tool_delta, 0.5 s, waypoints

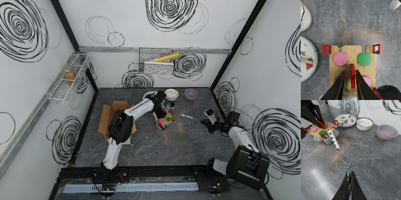R 377 748 434, -53 59 61, 75 0 66, 6. L 109 778 503, 41 90 16, 35 0 -94, 26. Camera 884, 2 77 64, 100 -2 0

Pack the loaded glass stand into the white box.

R500500500500500500494 L499503504499500499499
